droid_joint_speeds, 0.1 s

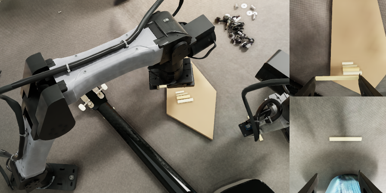R joints 47 86 55 -61 0 -65, 161 -227 78, -1 -1 -100, 92 38 -2, 62. L joints -54 133 117 -76 -1 -61, 259 40 71, 0 3 -100, 11 -99 -3, 66. Camera 8 -6 706, 32 17 -93, 7 -98 -16

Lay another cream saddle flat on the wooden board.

[0.00, 0.00, 0.00, 0.00, 0.00, 0.00, 0.32, -0.14, 0.14, 0.14, -0.03, 0.03, -0.18, 0.35]
